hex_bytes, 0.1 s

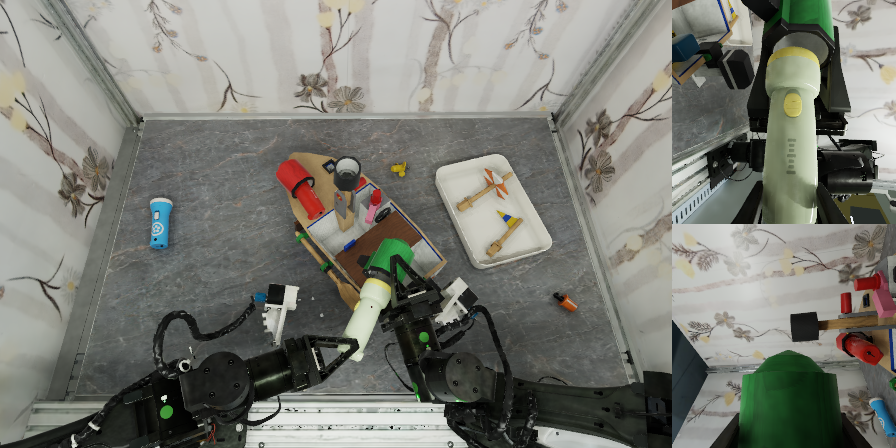R 86 601 222, -28 -11 95, -17 98 6, 56. L 14 602 101, 93 17 33, 20 -98 -6, 36. Camera 858, 0 89 45, 100 0 0

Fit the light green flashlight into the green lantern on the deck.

800800800800800800D7280A80B819809803804FFF
